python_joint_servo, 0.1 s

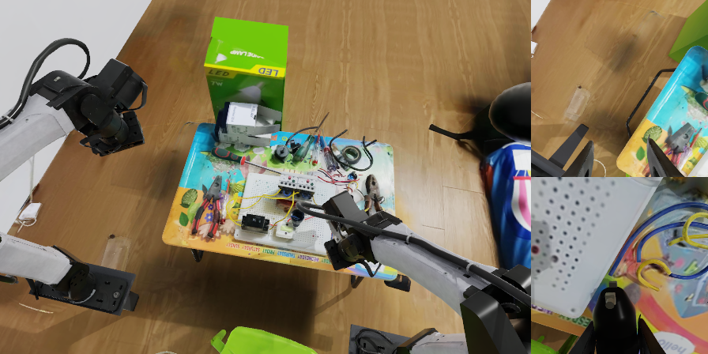R joints 40 89 44 -39 5 7, 205 -215 21, 14 1 -99, 54 -84 7, 34. L joints -19 86 80 -72 -17 -51, 299 323 196, 29 22 -93, 57 -82 -1, 46. Camera -46 -77 814, 47 10 -88, 21 -98 0
right.servo_j([0.701, 1.552, 0.771, -0.687, 0.094, 0.128])
right.gripper.move(0.034)
left.servo_j([-0.323, 1.496, 1.391, -1.255, -0.294, -0.889])
left.gripper.move(0.046)

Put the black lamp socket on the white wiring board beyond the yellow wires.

right.servo_j([0.700, 1.552, 0.771, -0.687, 0.093, 0.127])
right.gripper.move(0.000)
